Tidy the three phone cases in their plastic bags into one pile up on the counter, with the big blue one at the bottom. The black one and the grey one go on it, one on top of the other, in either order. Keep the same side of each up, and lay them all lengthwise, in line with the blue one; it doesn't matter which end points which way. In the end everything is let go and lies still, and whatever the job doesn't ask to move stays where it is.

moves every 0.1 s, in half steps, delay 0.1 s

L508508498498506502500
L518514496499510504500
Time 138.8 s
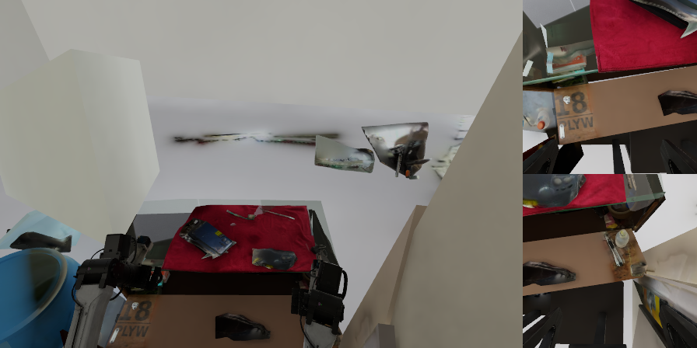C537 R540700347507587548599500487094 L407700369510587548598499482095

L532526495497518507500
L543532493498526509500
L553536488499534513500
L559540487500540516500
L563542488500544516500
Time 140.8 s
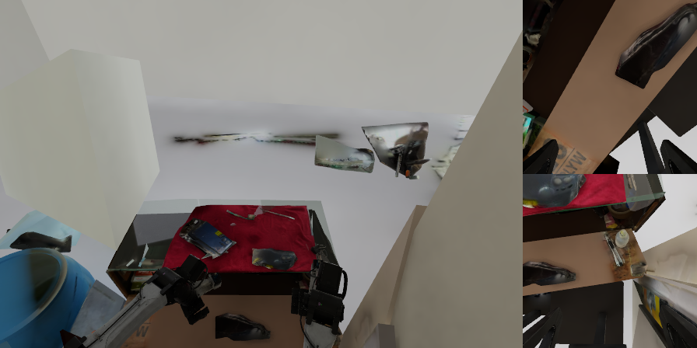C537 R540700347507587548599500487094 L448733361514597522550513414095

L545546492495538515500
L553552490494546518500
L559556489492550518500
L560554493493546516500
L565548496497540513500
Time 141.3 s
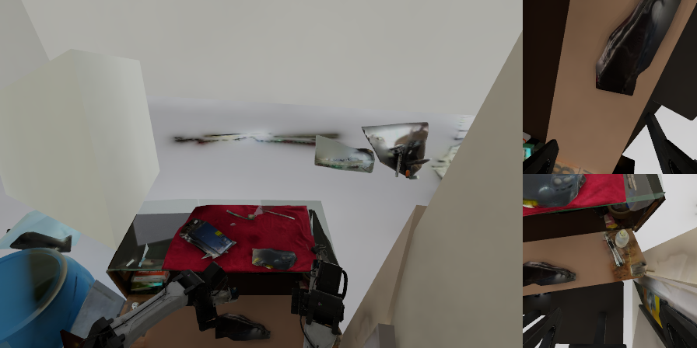C537 R540700347507587548599500487094 L458745358508599513525511404095

L557534500500532508500
L562532503501526506500
L562536503499522506500
L570544503499522506500
L572550501497524507500
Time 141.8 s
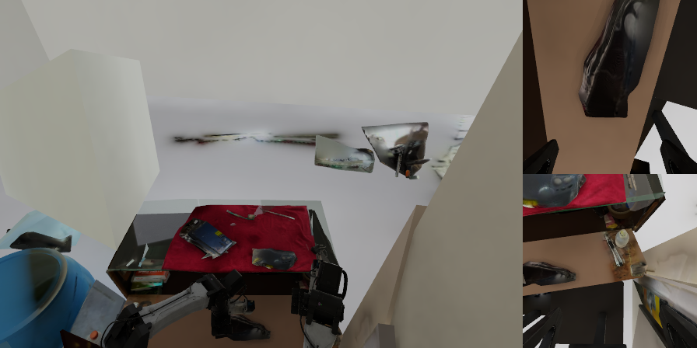C537 R540700347507587548599500487094 L470754358505599510508509401095

L572550501497524507500
L558538504499520504500
L552532503499518504500
L544528503499516504500
L541526501499516506500
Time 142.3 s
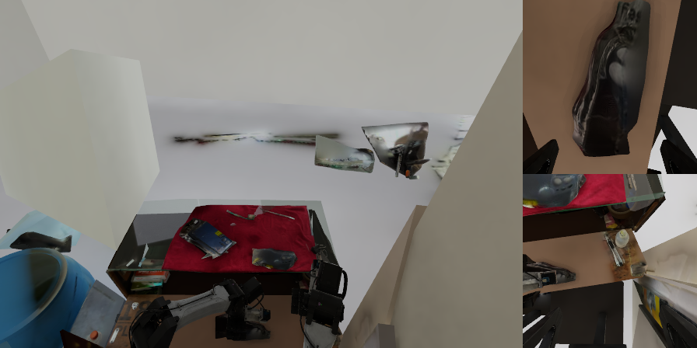C537 R540700347507587548599500487094 L482763358503600508496508400095

L526518498499512506500
L520516498499512506500
L518512498499510504500
L518514498497510505500
L518516496497510505500
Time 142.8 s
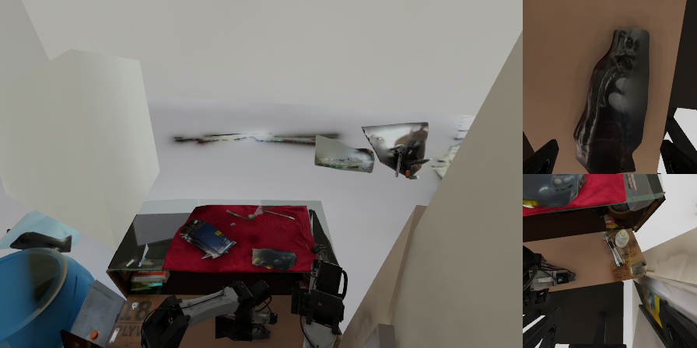C537 R540700347507587548599500487094 L487767359502600508491508401095

L513512495497508505500
L513510495497508505500
L516510497497508505500
L515512495497508505500
L509512494497508507500
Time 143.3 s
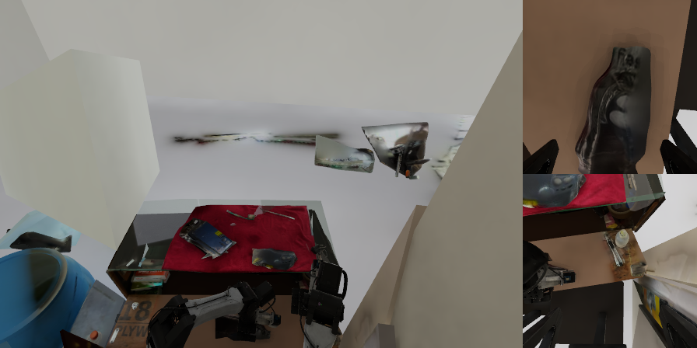C537 R540700347507587548599500487094 L490769359502600508488508401095

L502508491497506505500
L501502494497506505500
L499500496497504505500
L499500496497504505500
L497502495497504505500
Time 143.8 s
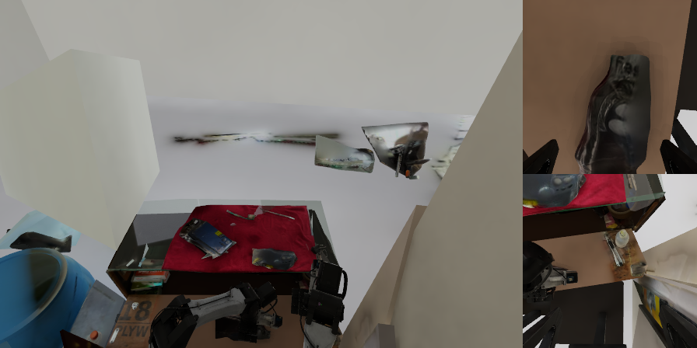C537 R540700347507587548599500487094 L491770359502600508487508401095

L494504493497504505500
L494504493497504505500
L494504493497504505500
L494506493497504505500
L494506493497504505500
L494504493497504505500
L494506493497502505500
L494504493497502505500
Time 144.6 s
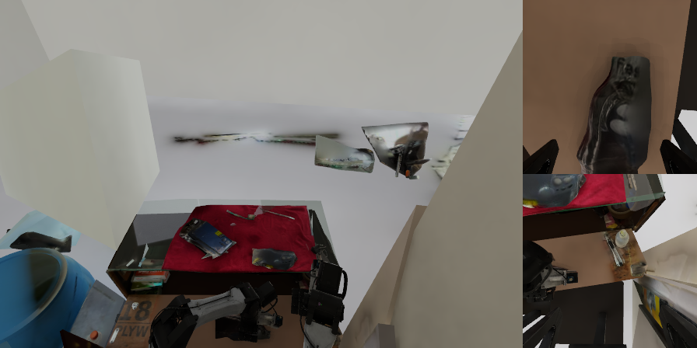C537 R540700347507587548599500487094 L491770359502600508486508401095

L494504493497502505500
L494506493497502505500
L494504493497502505500
L494504493497502505500
L494504493497502505500
L494504493497502505500
L494504493497502505500
L494504493497502505500
L497504495497502505500
L499502496
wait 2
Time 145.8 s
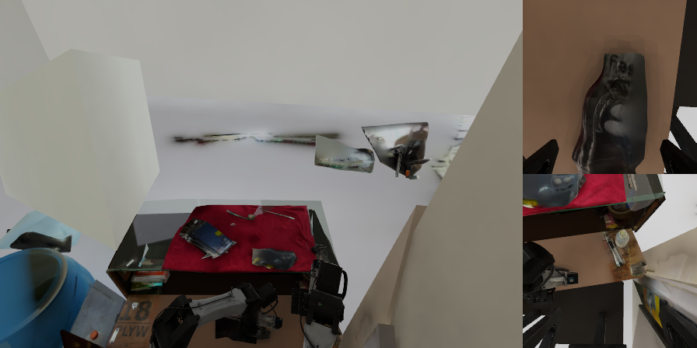C537 R540700347507587548599500487094 L490771358500600506485506401095

L500496502
L502496502
L504502501
L506506501
L508512500
L510514500
L513516501
L513516503
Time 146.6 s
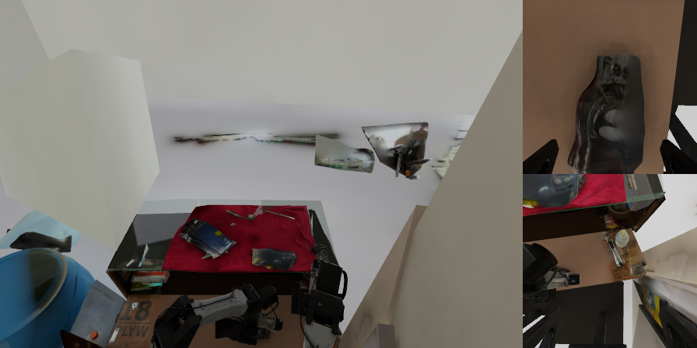C537 R540700347507587548599500487094 L491772357498600505484505401095

L513518503
L509518504
L507516505
L505516503
L502518502
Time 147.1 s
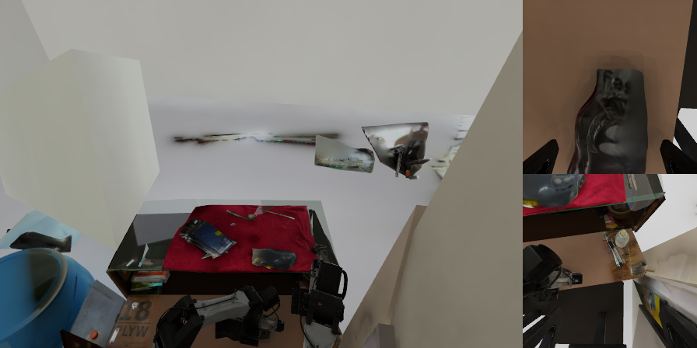C537 R540700347507587548599500487094 L492774357500600506484506402095

L500520500
L498520498
L496522499
L498522498
L498522498
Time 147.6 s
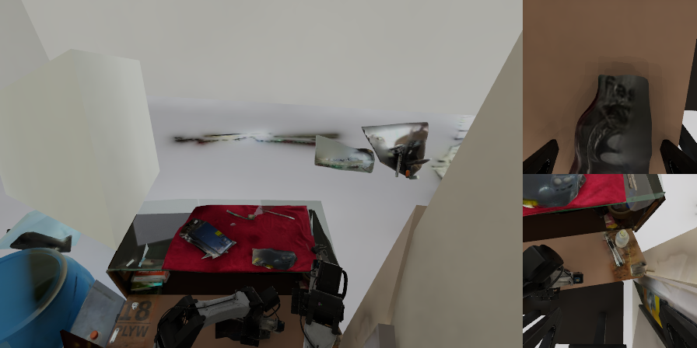C537 R540700347507587548599500487094 L493776358500600507484506402095

L500500500500500500500
L500500500
L500498500
hold
L502502502500500500493
L502506502500500500493
L502506502500500498486
L502506502502500498486
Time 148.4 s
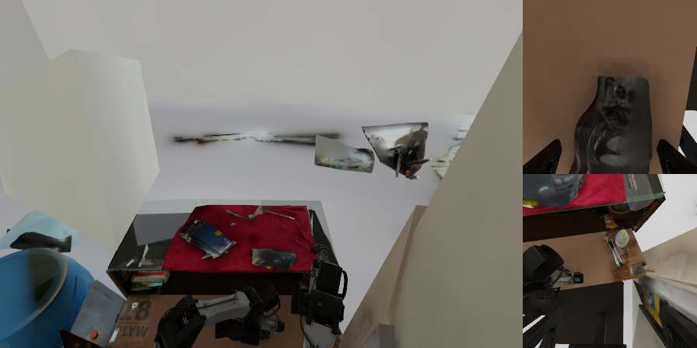C537 R540700347507587548599500487094 L493776358500600506484506402087

L502506502502500498486
L502506502502500498486
L500506500500500500486
L500506500500500500486
L498506498500500500486
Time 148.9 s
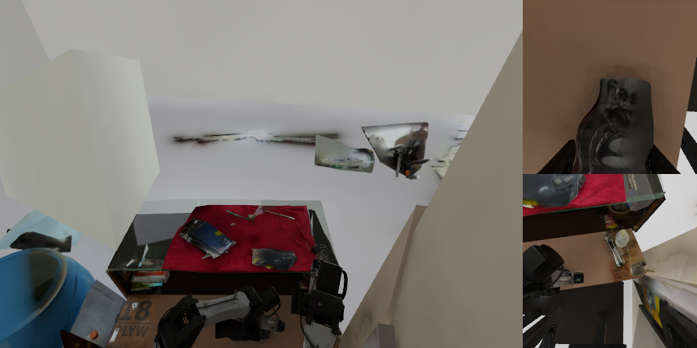C537 R540700347507587548599500487094 L493776358500600507484507402060

L498506498500500500486
L498506498500500500486
L498506498500500500486
L498506498500500500486
L498506498498498500493
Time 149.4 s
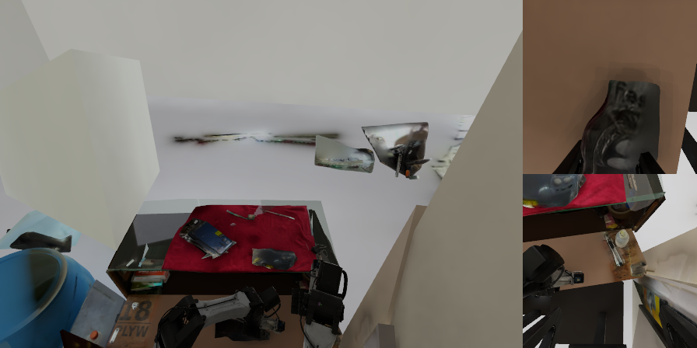C537 R540700347507587548599500487094 L493776358501600507484507402046

L498506498498498500493
L498506498498498500493
L498506498
L498506498
L496506499
L498504498
L496504499
L496504501
L496504501
L496504499
L496504501
L496504501
L496506499
L495492497
L492478493
L476458491500500502490
L461436488502502500490
L431412486504504499490
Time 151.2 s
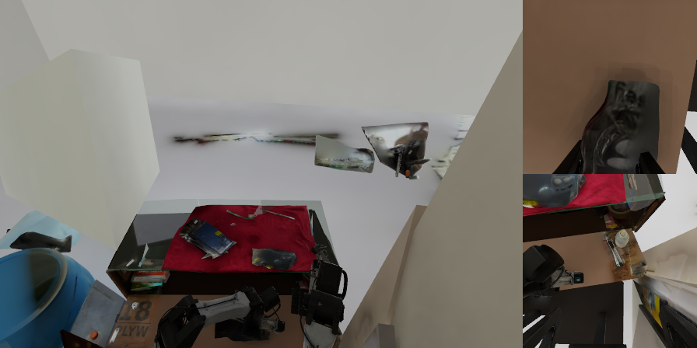C537 R540700347507587548599500487094 L491776357499600506483506402045

L416388492509508494490
L408372500512510491490
L399370508513512493490
L399372506515516495490
L398376500517522494490
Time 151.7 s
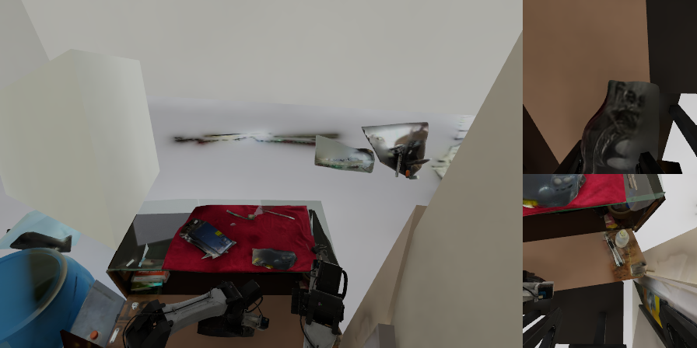C537 R540700347507587548599500487094 L476755356504599512479512403045

L401374495518524496490
L403370495518524496490
L411368495520526496490
L417364496520528496490
L433350500525532492490
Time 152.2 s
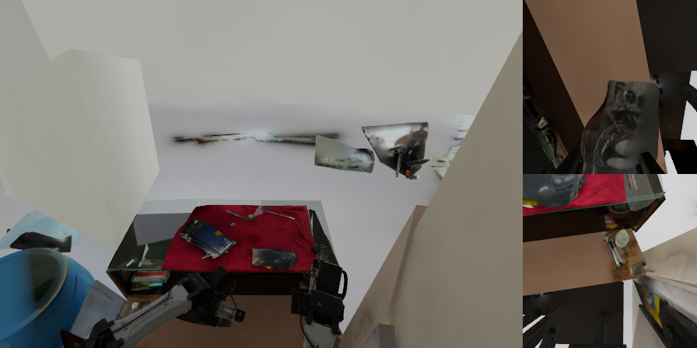C537 R540700347507587548599500487094 L458733356509598520468522408045

L444342504528536490490
L455346512530540489490
L465354518530542487490
L481388537526540488490
L495418550522538489490
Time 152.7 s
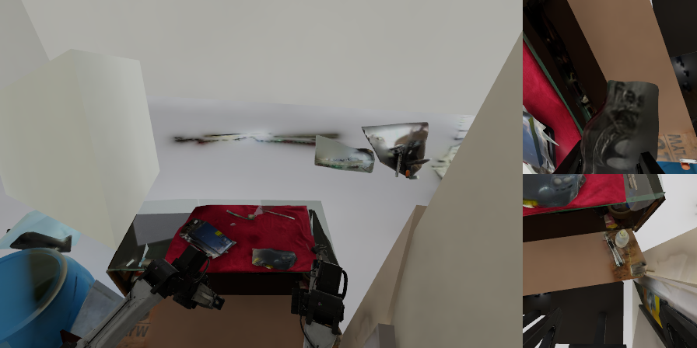C537 R540700347507587548599500487094 L451708362520592534455540420045

L505444560519534492490
L516466572517532492490
L519470578518530490490
L523470585522528487490
L522466563521522485490
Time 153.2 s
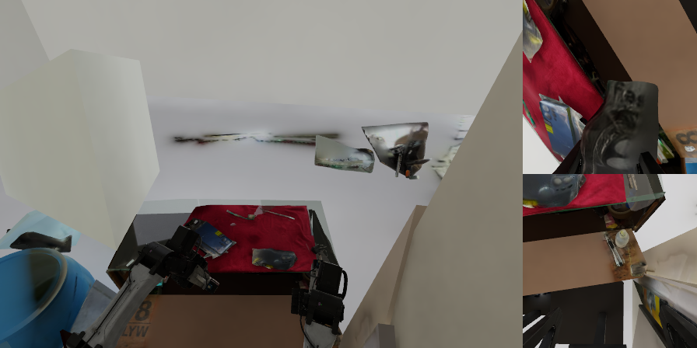C537 R540700347507587548599500487094 L450704377527589536443545432045

L523466567523520485490
L524466573523522485490
L524466591527522482490
L520470571523518485490
L521472569518514488490
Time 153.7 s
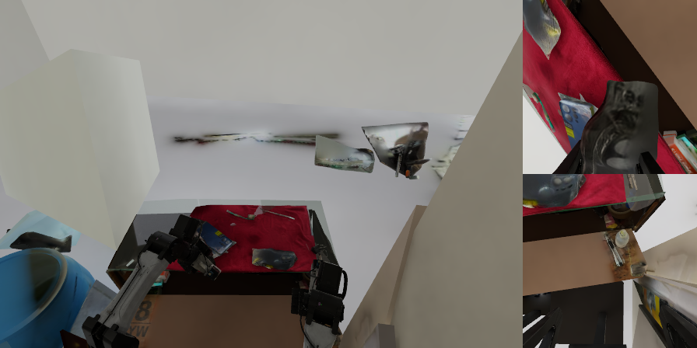C537 R540700347507587548599500487094 L452705389534586539439551439045

L524466571516510488490
L520464563514506489490
L512480553510504492490
L509482543508504492490
L509476539508504492490
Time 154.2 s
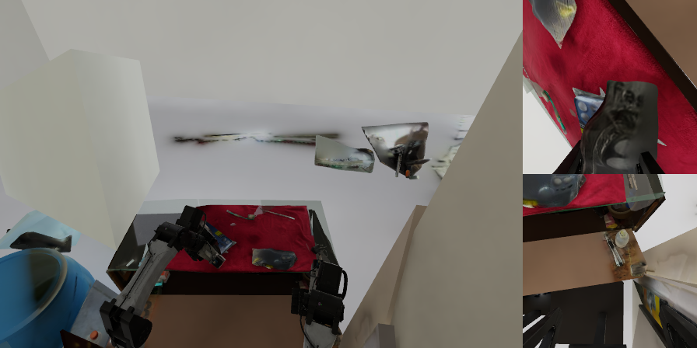C537 R540700347507587548599500487094 L456706403537584541438555444045

L506478538507504492490
L504480528505502493490
L503482522505502493490
L503480512505502493490
L503478512505504493490
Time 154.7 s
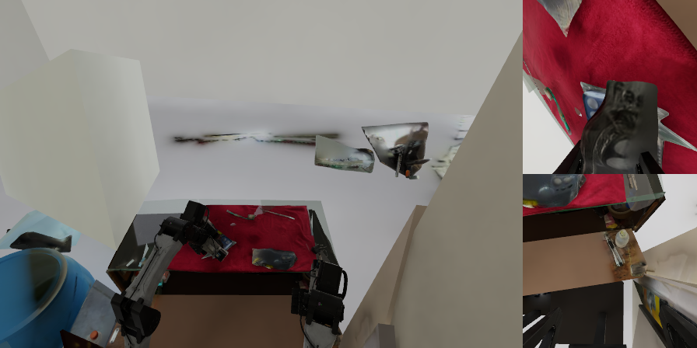C537 R540700347507587548599500487094 L457707409537583541438555444045

L503476514507504492490
L501476516507502492490
L501480512505502493490
L501478512505502493490
L502476508505502493490
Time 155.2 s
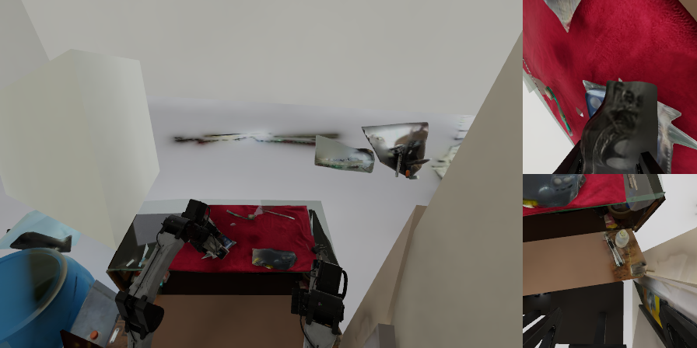C537 R540700347507587548599500487094 L458708412537583541438556445045

L501476504505502493490
L500478500505502493490
L500476500505502493490
L500476500505502493490
L500476500505502493490
L500476500505502493490
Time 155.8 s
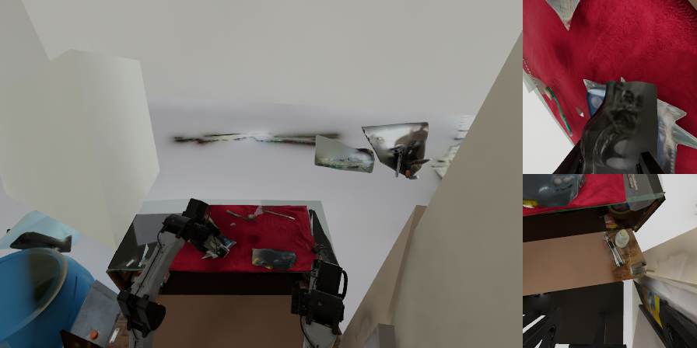C537 R540700347507587548599500487094 L458708412537583541438555445045

L500476502507502492490
L500474502507502492490
L500476502507502492490
L500476502507502492490
L500474502507502492490
L500474502507502492490
L500474502507502492490
L500474502507502492490
L500474502507502492490
L500476502507502492490
L500476502507502494490
L502478502505502497490
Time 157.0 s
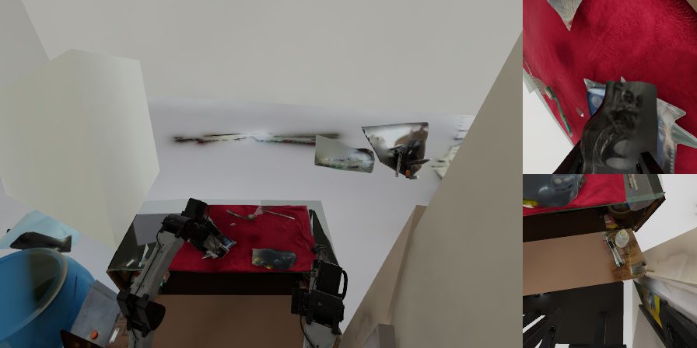C537 R540700347507587548599500487094 L458708412539582541439556445045

L502480500505502497490
L502482500
L500496498
L500496498
L500496498
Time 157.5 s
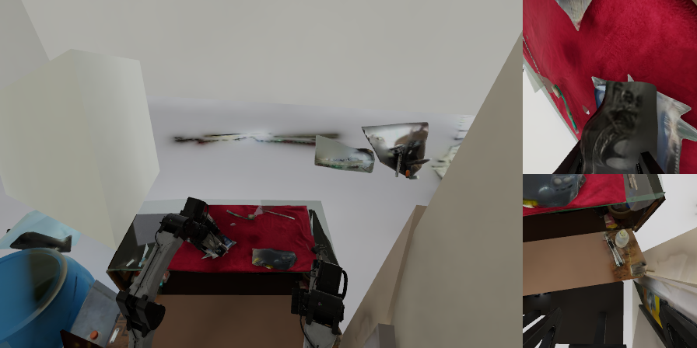C537 R540700347507587548599500487094 L458705413540581542439558446045

L500496498
L500502498498500500490
L500508500497500503490
L500514500495500505490
L500520502493502508490
L500524500493502508490
L500528498493502508490
L499528496492500508490
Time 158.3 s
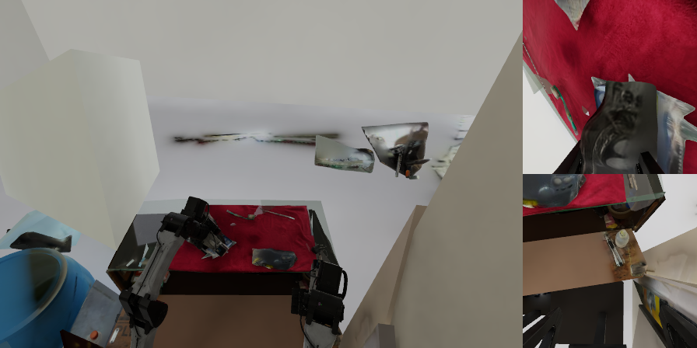C537 R540700347507587548599500487094 L458706413540582541438557446045

L499526496493500508490
L500524498494500510490
L500526500492500510490
L498528500494500510490
L498528498493500508490
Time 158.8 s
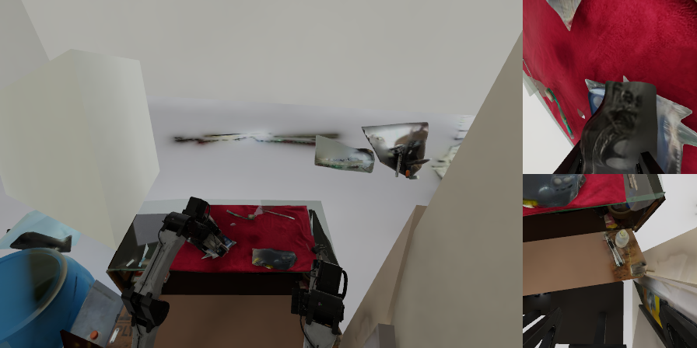C537 R540700347507587548599500487094 L458708414539583539437555445045

L495526495495498507490
L500500500500500500490
L500500500
hold
L503506497
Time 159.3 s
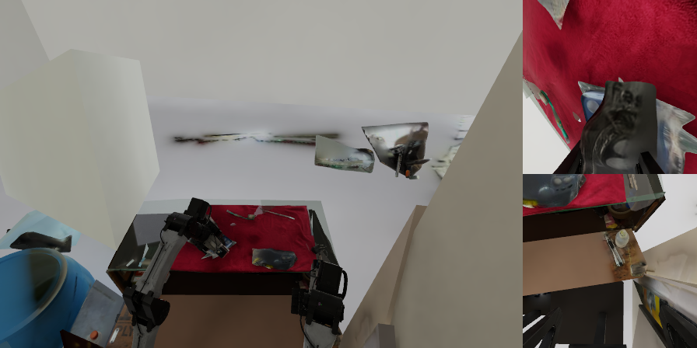C537 R540700347507587548599500487094 L458711414538584538436554445045

L503506497
R495500507502494502500 L503502497498500500519
R489502515504490501500 L501500496498500500519
R479502527507480503500 L500490490500500500513
R471504537509472504500 L497482484500500498500
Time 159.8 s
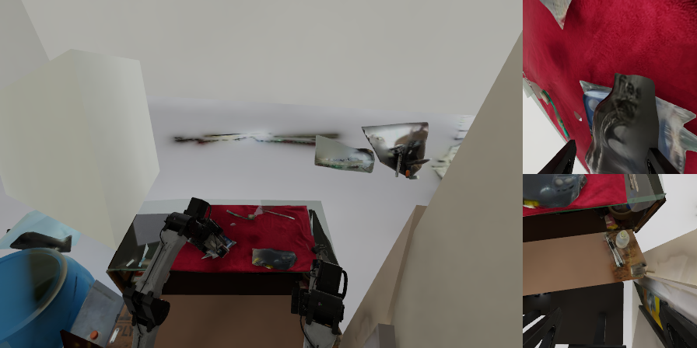C537 R540700348506587549599500488094 L458710414538584539436554446062

R460504552511460506500 L490466472503500495500
R452506560514454507500 L483450461505500493500
R445506567518448508500 L469440452508500492500
R441504568520444508500 L461432453512500491500
R440502571522442507500 L452444451511492494500
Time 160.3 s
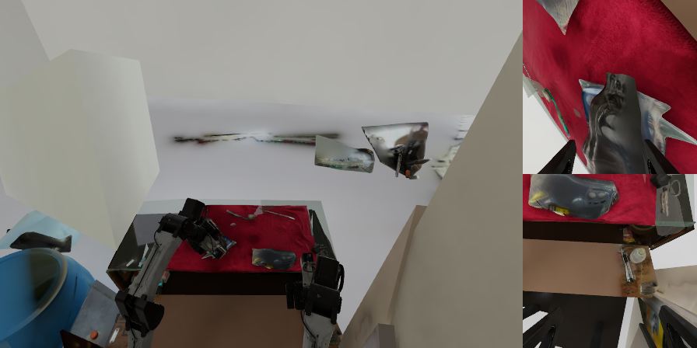C537 R534701356492584554599503510094 L455706409540583539437555445062

R438500571522442507500 L447456454509482496500
R439498569520444508500 L442468449505472497500
R442496564521446510500 L434470451506464499500
R452488551520456508500 L439472464506466499500
R455482547522458507500 L433474466506464501500
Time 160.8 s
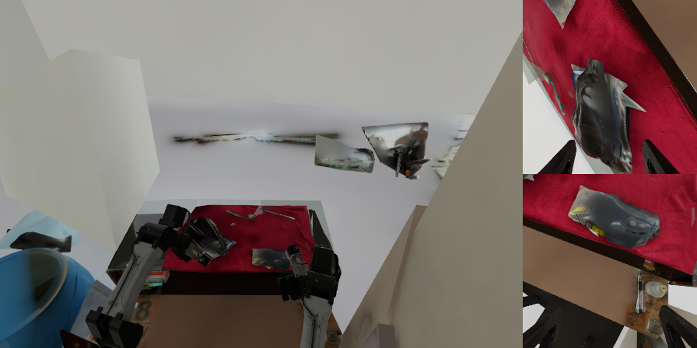C537 R525705369469578554591506542094 L443699397536581546446558440062

R452480543522458507500 L428480462504464501500
R453482545520458508500 L427488459502464502500
R449488548520456508500 L422482454502462502500
R448488550520452508500 L422480452504462501500
R453488539518460508500 L437486463502470502500
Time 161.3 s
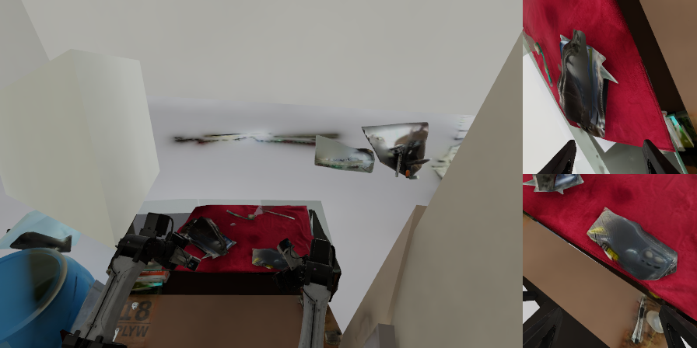C537 R519704378455572553579504562094 L430696389527580553458559431062

R453488539518456508500 L439492462500470502500
R450490535519452510500 L438496460498470502500
R447492540521444510500 L437500456497470503500
R446500534519442512500 L439496456497472503500
R441510538515446511500 L453496463498478502500
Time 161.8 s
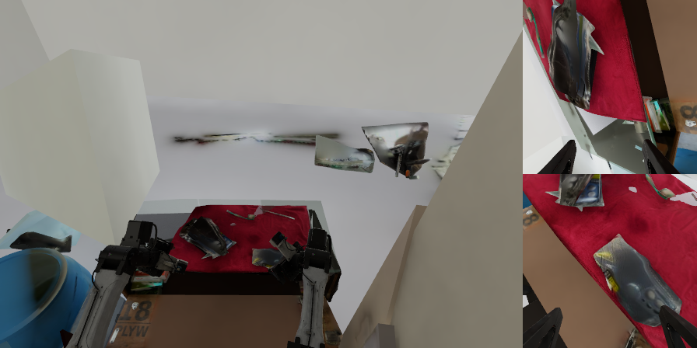C537 R514704387442566548562498578094 L421694383520579558468561427062

R434516543511452512500 L463502469497482503500
R438514536509462512500 L472508475495484503500
R445522530505468511500 L480508482495488503500
R456522524505474511500 L484508485497490503500
R462520525504476509500 L487506487497492503500
